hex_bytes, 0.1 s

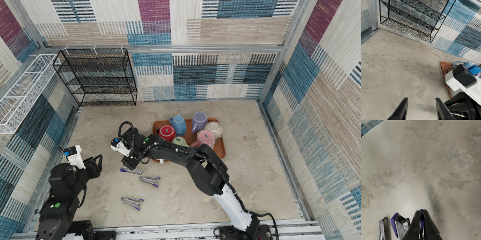R -259 799 406, -61 79 4, 37 24 90, 6. L -358 708 383, 11 37 92, 93 -37 4, 40. Camera 883, -1 77 64, 100 2 0

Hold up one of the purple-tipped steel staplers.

8218447A47ED8528DFFFF7E28AA7CF7A58457A891F
